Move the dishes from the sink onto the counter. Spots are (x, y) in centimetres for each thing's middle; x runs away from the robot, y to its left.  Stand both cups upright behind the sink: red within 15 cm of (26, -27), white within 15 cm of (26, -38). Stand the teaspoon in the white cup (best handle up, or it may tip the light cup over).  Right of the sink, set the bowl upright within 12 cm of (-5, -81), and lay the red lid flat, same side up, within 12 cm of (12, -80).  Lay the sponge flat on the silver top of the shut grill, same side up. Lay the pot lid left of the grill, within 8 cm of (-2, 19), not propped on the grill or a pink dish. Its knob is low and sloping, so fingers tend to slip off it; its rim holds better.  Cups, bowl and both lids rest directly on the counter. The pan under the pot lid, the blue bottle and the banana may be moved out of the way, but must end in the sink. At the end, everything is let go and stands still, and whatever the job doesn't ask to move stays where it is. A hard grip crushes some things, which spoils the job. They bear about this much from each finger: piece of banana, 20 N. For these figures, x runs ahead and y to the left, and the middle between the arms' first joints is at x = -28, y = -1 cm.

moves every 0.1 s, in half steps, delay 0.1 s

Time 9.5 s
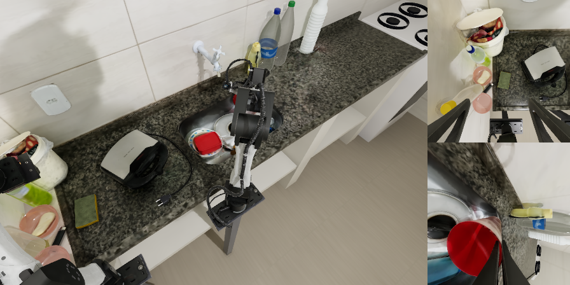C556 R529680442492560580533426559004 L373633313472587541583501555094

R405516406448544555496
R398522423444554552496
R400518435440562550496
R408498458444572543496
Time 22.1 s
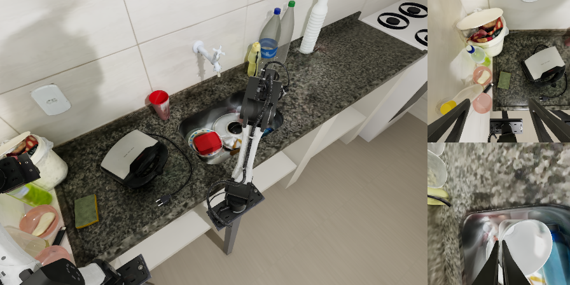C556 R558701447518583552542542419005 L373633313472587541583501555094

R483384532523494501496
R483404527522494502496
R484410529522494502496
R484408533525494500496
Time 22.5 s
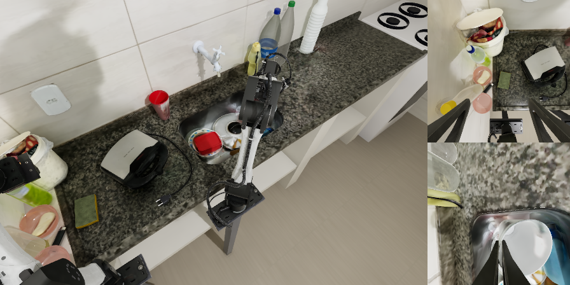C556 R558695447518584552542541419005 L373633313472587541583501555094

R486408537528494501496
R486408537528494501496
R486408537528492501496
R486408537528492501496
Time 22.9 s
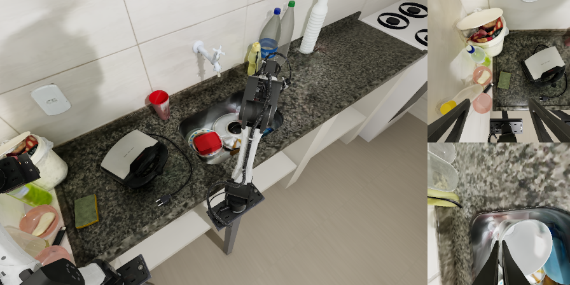C556 R558695447518584552541541419005 L373633313472587541583501555094

R486414534527492499496
R487434527522494502496
R490466519514494501496
R493494513506496503496
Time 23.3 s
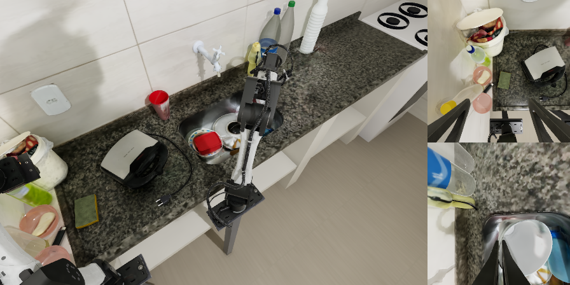C556 R557684451518578560543548424005 L373633313472587541583501555094

R497506506
R497508504
R501508502
R501508502
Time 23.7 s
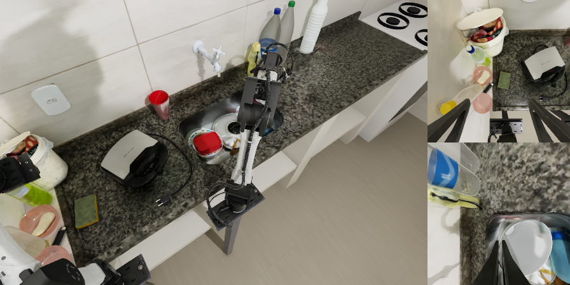C556 R557682452516577562544551426005 L373633313472587541583501555094

R503510501
R502510499
R502510499
R502510499
R502510499
R502510499
R483510482492482489496
R466510466484462479496
R438508442479442468496
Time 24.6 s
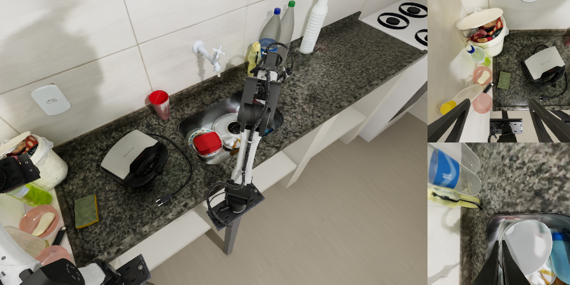C556 R556683452516577562546550427005 L373633313472587541583501555094

R417500420476430463496
R404482404477422460496
R404468404479418461496
R405472401481416460496
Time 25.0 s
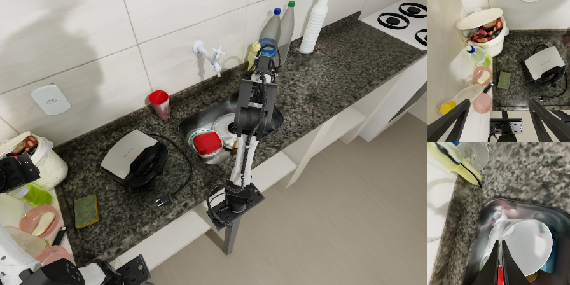C556 R544683444510580559574534442005 L373633313472587541583501555094

R405486397479414461496
R403498393478414462496
R402500396479414464496
R399502404481414465496
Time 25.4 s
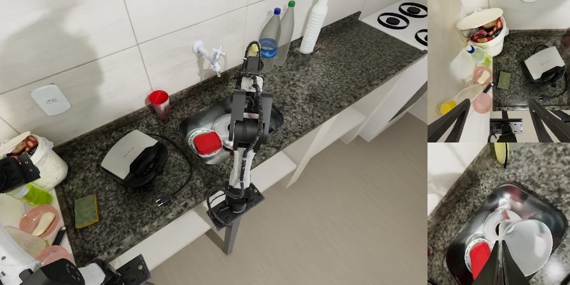C556 R529678433502582557596515475005 L373633313472587541583501555094

R397502408483414464496
R393506418484412465496
R393510426484412465496
R393514443482414466496
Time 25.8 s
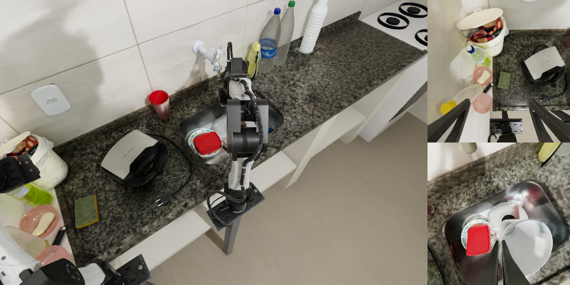C556 R511677424493585552599498517005 L373633313472587541583501555094

R393512457483414468496
R391508487486414469496
R392512510486414469496
R391520528485414472496
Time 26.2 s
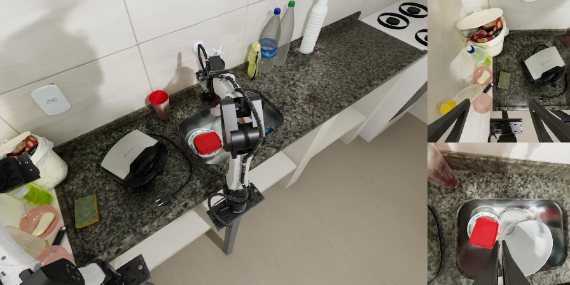C556 R491677423485588544581486557005 L373633313472587541583501555094

R391524537484416474496
R396522544487424480496
R402522541489430483496
R418520530493442488496
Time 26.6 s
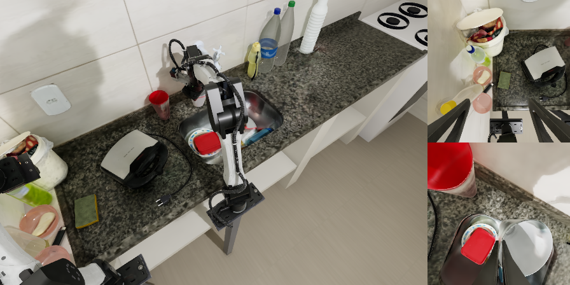C556 R471678436479590537552478583005 L373633313472587541583501555094

R433518522495452491496
R456526507494464492496
R471534502493474495496
R491556482488482495496
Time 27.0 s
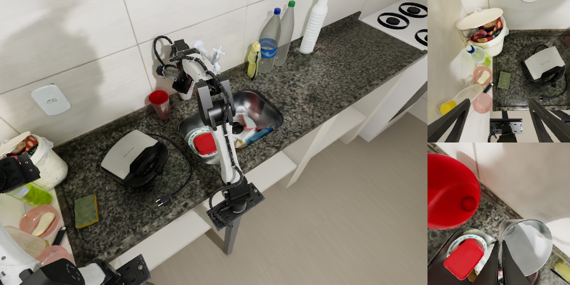C556 R459680445474589536533473591005 L373633313472587541583501555094

R498572471486488494496
R502570470486490496496
R504570469486492496496
R502552474489492497496
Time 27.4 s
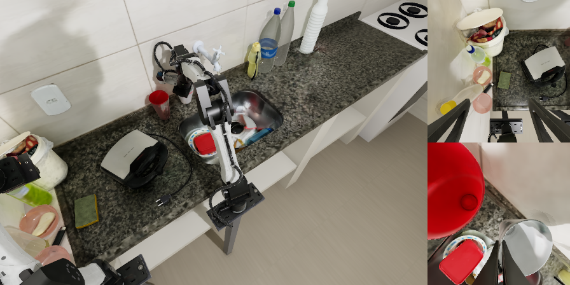C556 R459687444474591533529475592005 L373633313472587541583501555094

R499540478490494498496
R499532478490494498496
R499530478490494498496
R502532474487494498496
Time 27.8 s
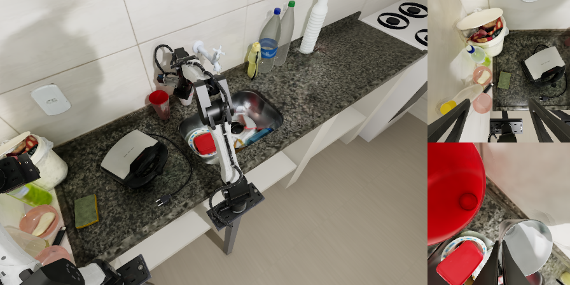C556 R459688444474591533529474592005 L373633313472587541583501555094

R501532472487494498496
R501532472487494498496
R500528475489494497496
R500518482492496498496
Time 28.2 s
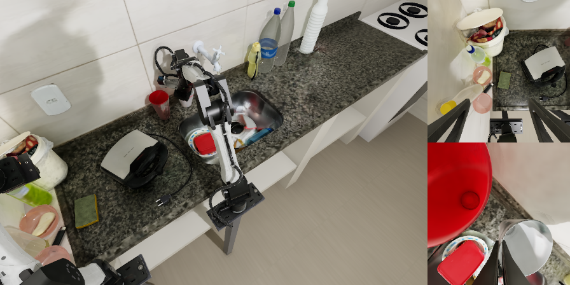C556 R459691443474592531528476593005 L373633313472587541583501555094

R501510488495498498496
R503506489
R504506491
R503502494
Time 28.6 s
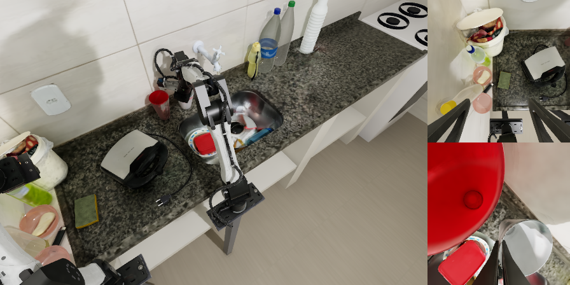C556 R458692441474592529526478594005 L373633313472587541583501555094

R504500495
R504500495
R503500496
R504500498
hold
R502500499500500500524
R502500499500500500524
R502498499500500500517
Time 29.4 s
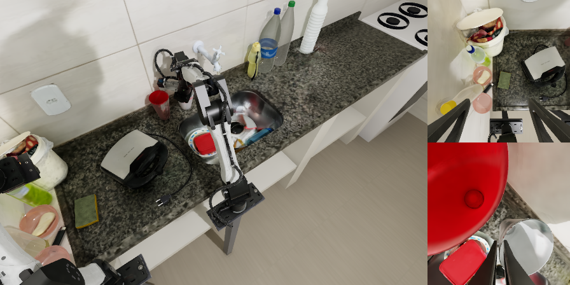C556 R459693441474593528526479594019 L373633313472587541583501555094

R500496504
R500496504
R498496505
R498496505 L494520510501502502500
R498496505 L488538520500506504500
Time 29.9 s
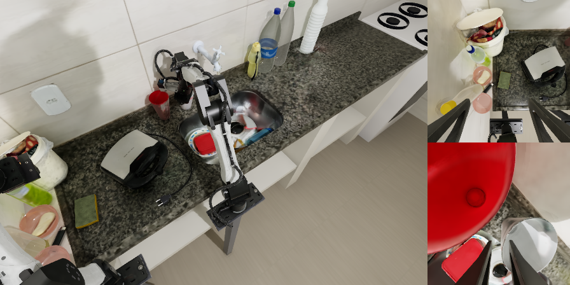C556 R459693440475593527526480594027 L373633313472587540583501555094

R506474494501500502500 L490576528497510504500
R515454485498502501500 L491594530497512504500
R518434483499508507500 L498608530498514505500
R518412486504516512500 L497610533499514507500
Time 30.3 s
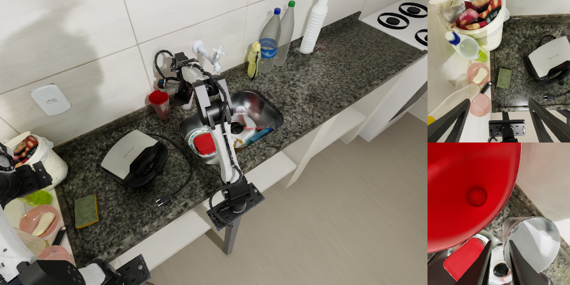C556 R459693439475594525526482595027 L373650315479591535585500553094

R520404487503532523500 L497610533503514510500
R527416483500548530500 L494610535504514512500
R543442470491566539500 L495612530504514512500
R548462468487578543500 L499614528504514512500
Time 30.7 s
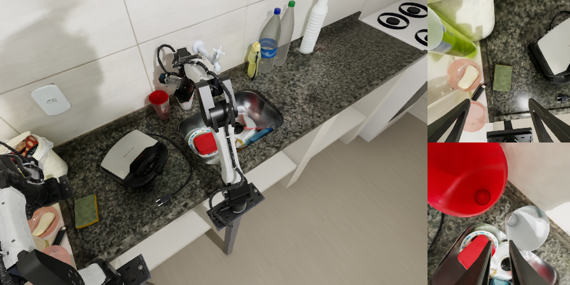C556 R462685434471592526538486591027 L376672316484594531588499547094

R549476465485586549506 L504612520502514508500
R546478471487590552506 L509612513498512505500
R545488474487592552508 L506586511498510505500
R543496479485592553505 L503562510500508504500
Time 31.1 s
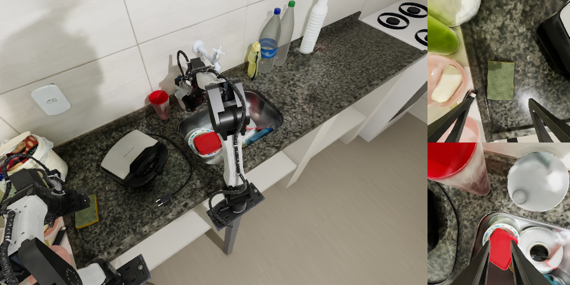C556 R472688423467591525572508569034 L379692316487595529591500541094

R543502482485592553507 L495532512503506505500
R543506482485590553505 L494520510503504505500
R544504481488590554506 L499514507
R545502483490590553500 L500512504
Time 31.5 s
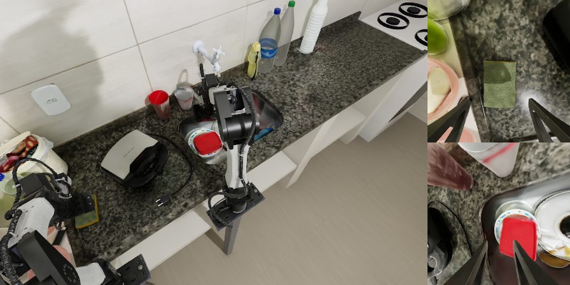C556 R481696414461588527590532529042 L379697317487595530592501540094

R546500485492590554507 L501510502
R545500487492590554505 L502510499
R546508489493588551506 L502510499
R546514494493586551500 L502510499
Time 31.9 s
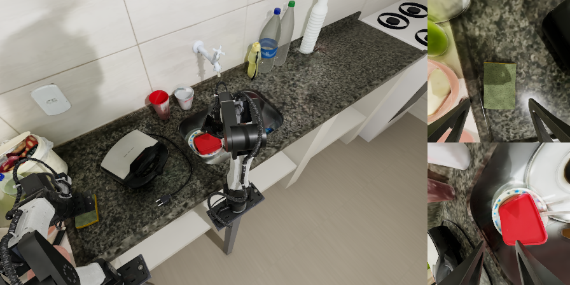C556 R490704404456583534584551483050 L379698317486594530592501539094

R545526495492580545500 L502508499
R544534493489574540500 L502506499
R533522503494556531500
R524516512497542524500
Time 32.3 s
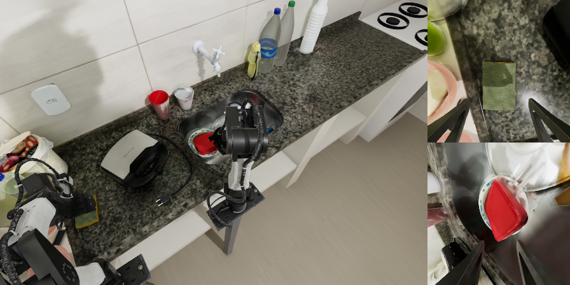C556 R497714395456580540560560447052 L380699317487595530592501538094

R515504519504528516500
R510496519506520511500
R509490520507514505500
R509490520506510503500
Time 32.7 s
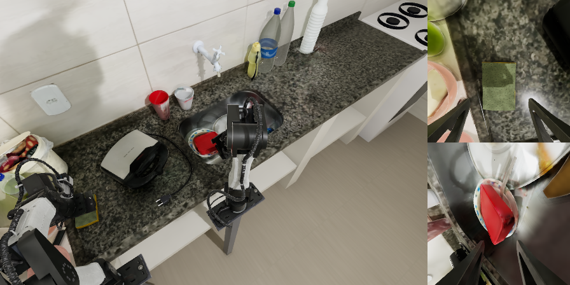C556 R499717395455579543549561438052 L379699317487595530592501538094

R509490518506508503500
R508492516505508502500
R507492514505506502500
R507492514505506502500
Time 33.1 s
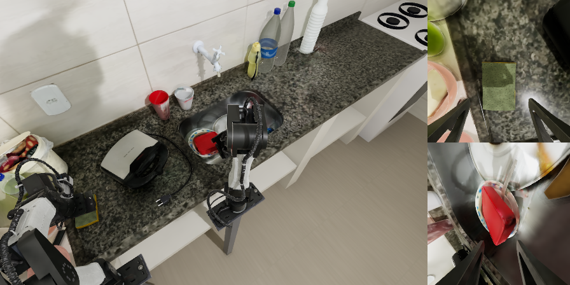C556 R499717395455578544547562438052 L379699317487595530592501538094

R508494511505506502500
R505496509
R502498504
hold
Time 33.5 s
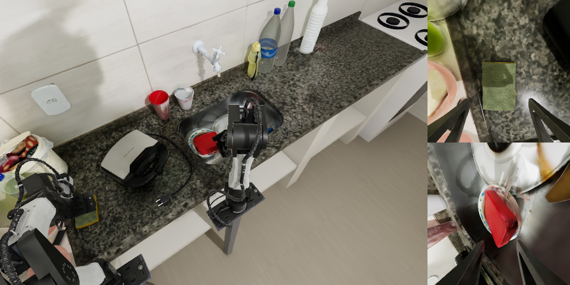C556 R500716397456577547545564438052 L379699317487595530592501538094

hold
hold
hold
R498512508502500499500 L494512510501500502500
R495524516506502499500 L488524520505500504500
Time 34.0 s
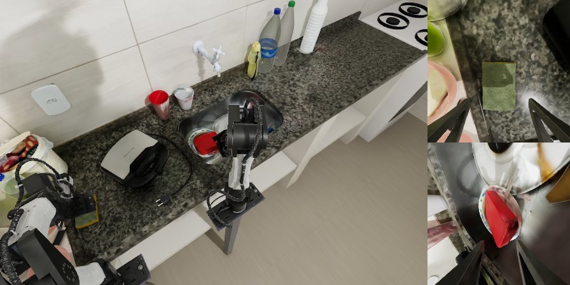C556 R500716397456576547545564438052 L379699318487595530592501538094

R488534520 L488538520504500503500
R482532525504502498500 L490540519503500501500
R479526529505498497500 L491528516
R480528526503498496500 L491518516
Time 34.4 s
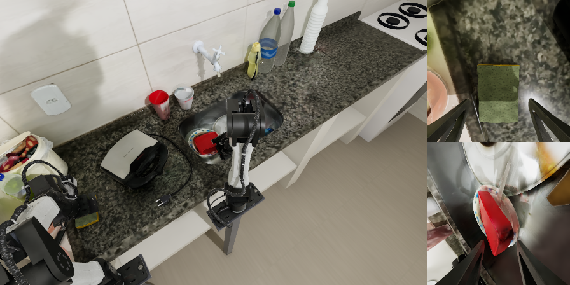C556 R498722398455576547543564437052 L379706319488595528593501538094

R490518523502500495500 L494512510504498503500
R494502528505500493500 L496512505
R499490532510502493500 L497508504
R500492530508502494500 L495504503
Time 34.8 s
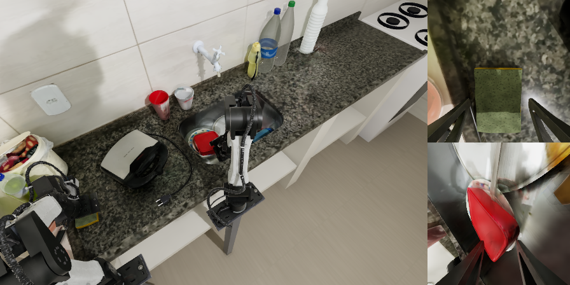C556 R496726397454577544543563435052 L379708320487595529593501537094

R502492529508500494500 L499500507
R501492527508500494500 L505502509
R501494522506500494500 L509502513
R499498512 L512504514504496503500
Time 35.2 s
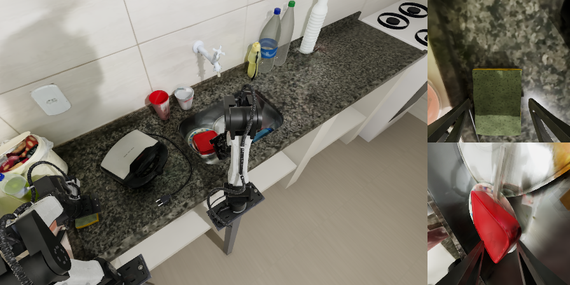C556 R497725400455577546544564437052 L379709320487595529593502536094

L508512507503496501500
L506522499499494498500
L499516498499494498500
L498508501502494499500
